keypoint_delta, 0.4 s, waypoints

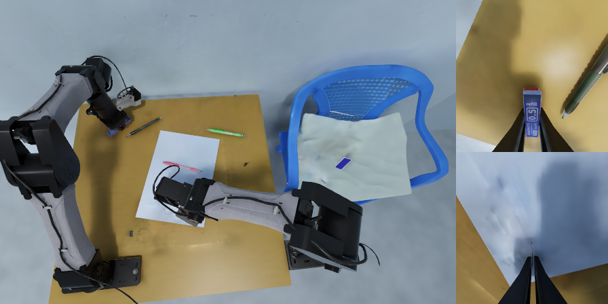R -73 716 100, -17 98 9, 46 -1 89, 6. L -340 717 370, 0 100 -1, 76 0 -65, 20. Camera 729, 4 93 36, 100 -5 0

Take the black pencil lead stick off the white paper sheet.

R504470497503499507498499496 L500500500497500503504500497
